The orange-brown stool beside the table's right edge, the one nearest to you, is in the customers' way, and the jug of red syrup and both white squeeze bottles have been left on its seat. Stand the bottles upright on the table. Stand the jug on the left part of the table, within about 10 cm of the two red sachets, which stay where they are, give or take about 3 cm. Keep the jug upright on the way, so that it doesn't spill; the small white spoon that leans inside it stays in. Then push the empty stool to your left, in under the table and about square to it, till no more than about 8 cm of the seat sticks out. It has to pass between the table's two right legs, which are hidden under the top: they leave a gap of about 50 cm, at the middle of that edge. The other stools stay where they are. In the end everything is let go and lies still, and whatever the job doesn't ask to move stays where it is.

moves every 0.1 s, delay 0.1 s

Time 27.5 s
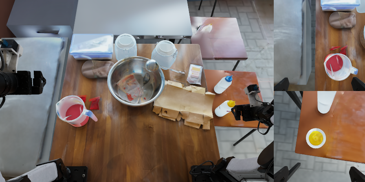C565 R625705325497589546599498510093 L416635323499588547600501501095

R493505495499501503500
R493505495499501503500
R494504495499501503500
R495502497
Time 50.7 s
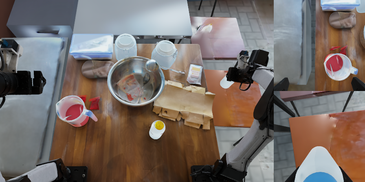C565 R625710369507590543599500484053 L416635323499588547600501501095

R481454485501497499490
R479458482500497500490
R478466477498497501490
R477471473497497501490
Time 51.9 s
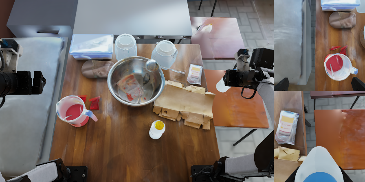C565 R602680349502589546600500495053 L416635323499588547600501501095

R473494466498498499490
R473496466498498499490
R472499466498497499490
R473500466498497499490
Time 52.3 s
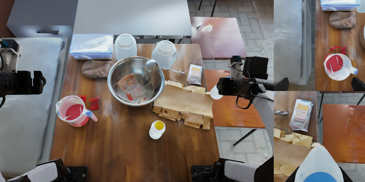C565 R592678338499589546600501501053 L416635323499588547600501501095

R474501466499497499490
R475501467499497499490
R475502466498496499490
R475502467498495499490
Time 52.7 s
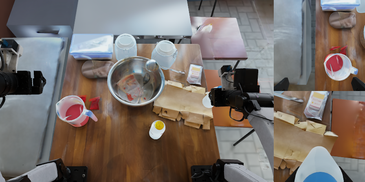C565 R582677328495588547600501508053 L416635323499588547600501501095

R475503467498494499490
R476503466498493498490
R476503466498492498490
R476503466498492498490
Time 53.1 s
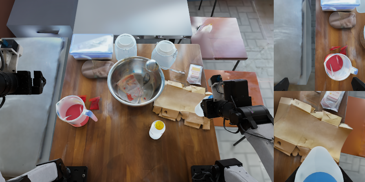C565 R572677318490588546598501520053 L416635323499588547600501501095

R477503466498491498490
R478504466498490498490
R478506467498489498490
R478508468498488497490
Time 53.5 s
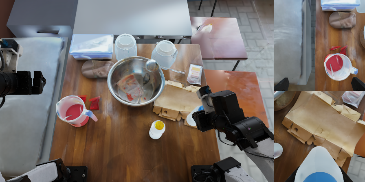C565 R562677307482588544594502535053 L416635323499588547600501501095

R482516472498489497490
R488521477499491497490
R494520485499495497490
R497517494
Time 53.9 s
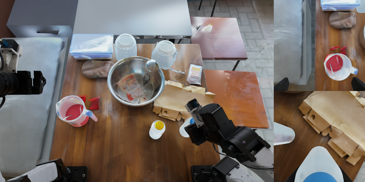C565 R556684297477590537587501549053 L416635323499588547600501501095

R498514501503500499490
R499514503503501500490
R499512503503500500490
R498507505504500500490
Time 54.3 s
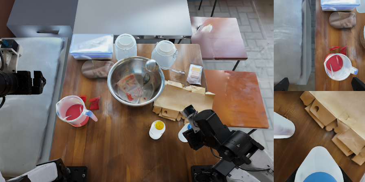C565 R556688296478590537587501550053 L416635323499588547600501501095

R497506505504500500490
R498506505503501500490
R499507505503501500490
R500507505503501500490
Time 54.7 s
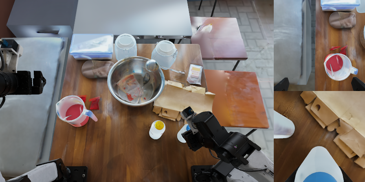C565 R555691296477590537586501551053 L416635323499588547600501501095

R500505505503501500490
R500501505503501500490
R500501505
R501501504
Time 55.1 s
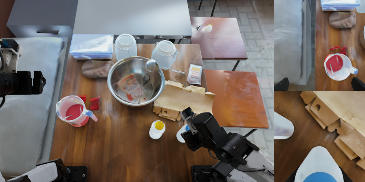C565 R555692296476589538586501551053 L416635323499588547600501501095

R501500504
R501500504
R501500503
R501500502
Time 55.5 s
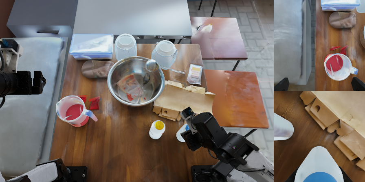C565 R555692297477589539586500551053 L416635323499588547600501501095

hold
hold
hold
hold
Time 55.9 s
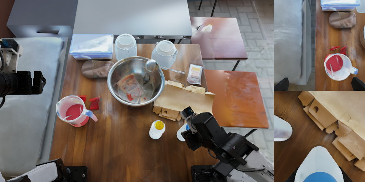C565 R555692297477589540586500550053 L416635323499588547600501501095

R500502500
R500503500
R500503500500500500523
R500502500500500500523
R500502499499500500521
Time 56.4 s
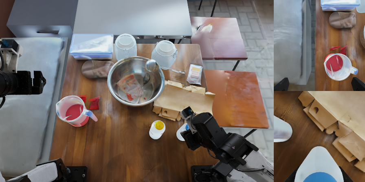C565 R555692297477589540586500550074 L416635323499588547600501501095

hold
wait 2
R502488495500500500505
R505476491500500500505
R507464487499500500508
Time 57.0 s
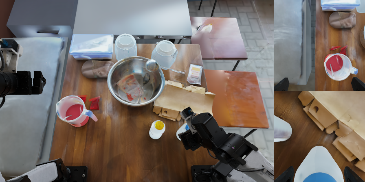C565 R555692296477589539586500551079 L416635323499588547600501501095

R509453487500501500505
R511454484499501499508
R514458481497501497506
R524465482495506497508
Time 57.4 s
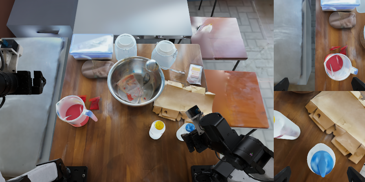C565 R556674293474587542586501551090 L416635323499588547600501501095

R532469485494511499505
R539483492492517501500
R541495496491520503500
R537504498490519505500
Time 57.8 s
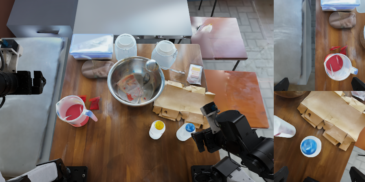C565 R570669293484589543596504527094 L416635323499588547600501501095

R531506499492517507500
R527507501494515509500
R525509503494514509500
R525512504494514511500
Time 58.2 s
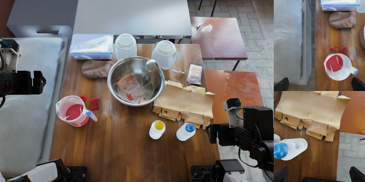C565 R582671295490590542599512498094 L416635323499588547600501501095

R526512506495514512500
R527512509498514513500
R528510513500514513500
R529512515503513513500
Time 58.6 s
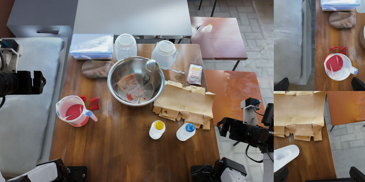C565 R593675296490592539595520475094 L416635323499588547600501501095

R530513515504513513500
R530516515506513513500
R530516515508512513500
R529519514509511513500
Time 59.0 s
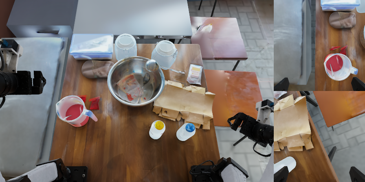C565 R605682299486590541584532456094 L416635323499588547600501501095

R529521514511511513500
R527523513512511513500
R526525513513511513500
R525526511514511512500
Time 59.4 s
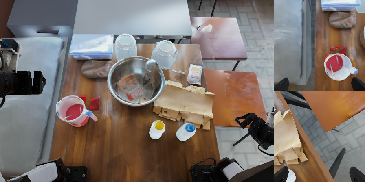C565 R614692300482586548570546445094 L416635323499588547600501501095

R524527511515512512500
R523529509516512511495
R522530509517512511495
R520531508518513511500
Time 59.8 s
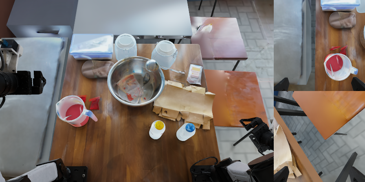C565 R622705300479578558554559440090 L416635323499588547600501501095

R520531507518514510500
R519530506518514510500
R519530505518514509500
R519531504519515509495
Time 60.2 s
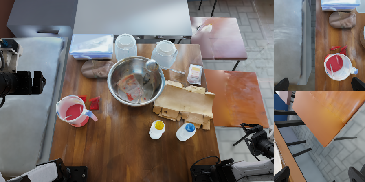C565 R627719300480569570537571440090 L416635323499588547600501501095

R518531504519515508495
R519531503519515508500
R520530503519515507500
R522530502519515507500
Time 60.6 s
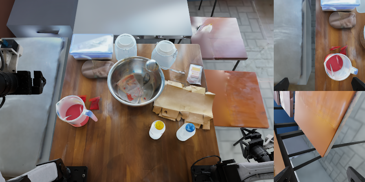C565 R630735298486556582515583446085 L416635323499588547600501501095

R525529502519515506500
R521515504515510502500
R516513506514508502495
R512511508513506502495
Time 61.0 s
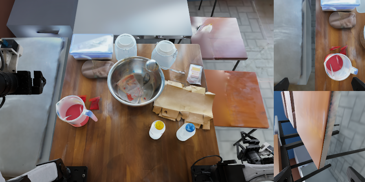C565 R636744299494548588507588453082 L416635323499588547600501501095

R509517507512506504500
R504511505510505504500
R503506506508503503500
R503504508507502501500
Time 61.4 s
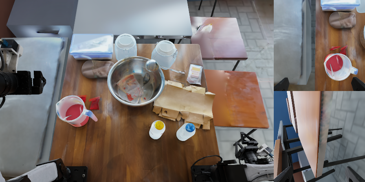C565 R637749300497544590502590456081 L416635323499588547600501501095

R501506508507501502500
R498506508506501503500
R496505508506500503500
R496504508506500503500
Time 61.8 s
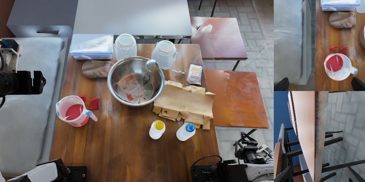C565 R638752301500543591501590457081 L416635323499588547600501501095

R496504508506500503500
R495504507505500503500
R495502506505499503500
R495500504505499502500
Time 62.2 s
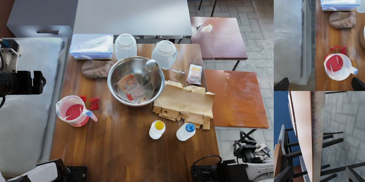C565 R639754302501542591501591458081 L416635323499588547600501501095

R495499503505499502500
R493498503504498503500
R492498503504498503500
R492498503504498503500
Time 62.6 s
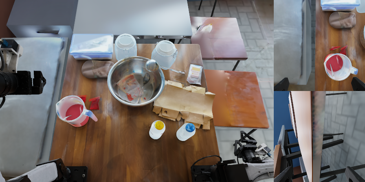C565 R640754302501541591501591459081 L416635323499588547600501501095

R491499502504498503500
R493499501503499503500
R496499501
hold
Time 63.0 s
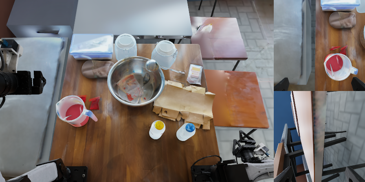C565 R638754303499538593499593462081 L416635323499588547600501501095

hold
hold
hold
hold
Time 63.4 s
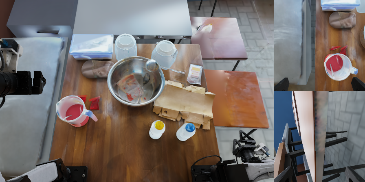C565 R638754303499537593499593463081 L416635323499588547600501501095

hold
R500504509
R500507518
R500509525
R505509525
R513507521498504497500
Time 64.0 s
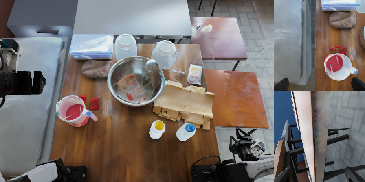C565 R634756310493536593498593463081 L416635323499588547600501501095

R517505517498505496500
R516504514498505496500
R513504511498505497500
R511505509498505497500
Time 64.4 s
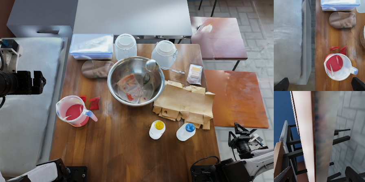C565 R635758316494537593499593463081 L416635323499588547600501501095

R510505508498505497500
R510505508499505497500
R510504508499504497500
R511503506499504497500
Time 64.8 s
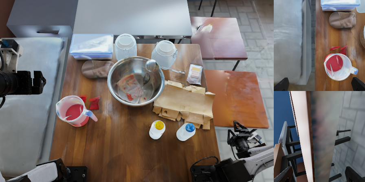C565 R635759318495537593499593463081 L416635323499588547600501501095

R511501504499504497500
R510501501499504497500
R508501500498504497460
R507502500498504497460
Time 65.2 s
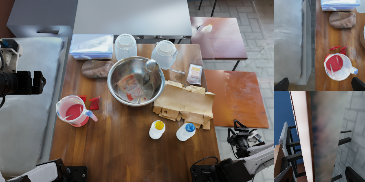C565 R636759319495537593498593463062 L416635323499588547600501501095

R508501500498503497460
R506500500499503497460
R506500500499502497461
R506500500499502497461
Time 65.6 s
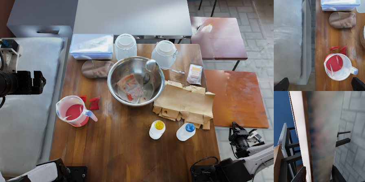C565 R636760319497538593499593462040 L416635323499588547600501501095

R506500500499502498461
R505499500
R505499500
R505499500
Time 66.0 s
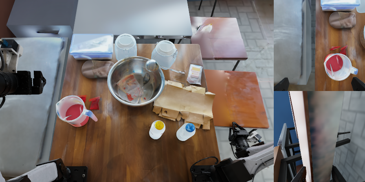C565 R636760319497538593499593462040 L416635323499588547600501501095

R505499500
R504499500
R504499500
R504499500
R504499500
R502499494
R501499487
R498499479500499499490
R496499470
R491499465
R487499464
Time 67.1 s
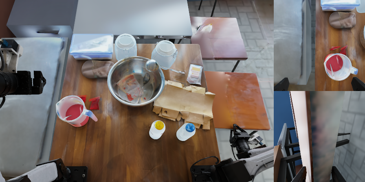C565 R637760314499537593500593463039 L416635323499588547600501501095

R483499466
R479499468
R476499469500497501490
R472499469500496501490
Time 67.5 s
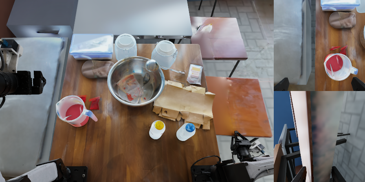C565 R637760305500537593500593463040 L416635323499588547600501501095

R469498470500496501490
R466498472500496501490
R469498482500495502490
R469498485500495501490
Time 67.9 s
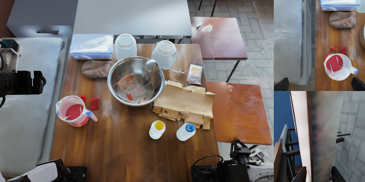C565 R634760296503537593499593463039 L416635323499588547600501501095

R470498488500495501490
R470498487500495501490
R472498490500495501490
R472498492500495501490
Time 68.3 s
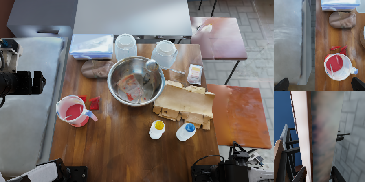C565 R631760292503537593499593463039 L416635323499588547600501501095

R473498494500495501490
R473498494500495500490
R473498494500495500490
R473498494500495500490
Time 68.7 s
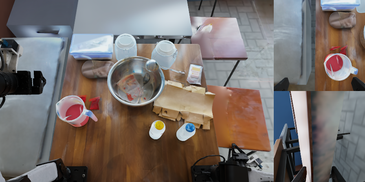C565 R629759290503537593499593463039 L416635323499588547600501501095

R474498495500495500490
R476498498501495500490
R478498500501495500490
R479498502501495500490
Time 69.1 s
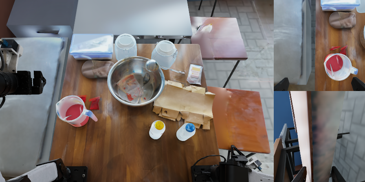C565 R628759288503538593499593462039 L416635323499588547600501501095

R479498502501495500490
R479498502501495500490
R479498502501495500490
R479498502501495500490
R479498502501495500490
R489499501500497500490
R500500500500500500490
R499500500500500500532
R499500500500500500532
R498499501500500501528
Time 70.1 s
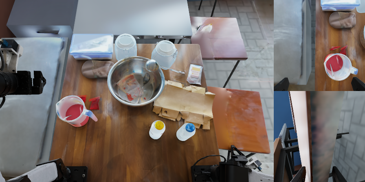C565 R630762287503543590504590457069 L416635323499588547600501501095

R495493504505501504500
R493489505507502506500
R493489505507502506500
R493489506507501506500
R498484496506501506500
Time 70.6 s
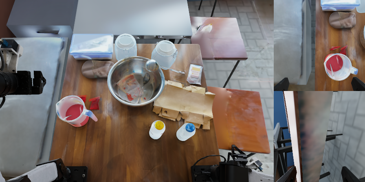C565 R630762287503543590503590457069 L416635323499588547600501501095

R503480485505501505500
R513472482499502503506
R517465485494501502506
R515462495489499503510
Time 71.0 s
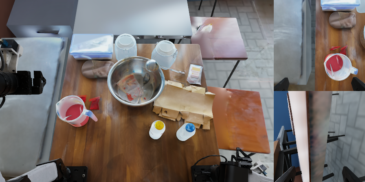C565 R635756281507543590502590457075 L416635323499588547600501501095

R515465502486499505507
R516471508483500508510
R520475509481502507506
R526480511480503507507
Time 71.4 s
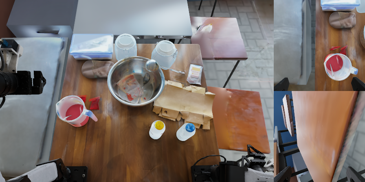C565 R641743284503555583503583445087 L416635323499588547600501501095

R531484511479504506500
R532490514478505506505
R533494516478505506500
R533497518478505506500
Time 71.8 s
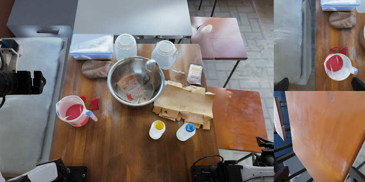C565 R651737290502570571502571430093 L416635323499588547600501501095

R534499518477506506500
R533500518477506504500
R533500518477506503500
R532502518478506503500
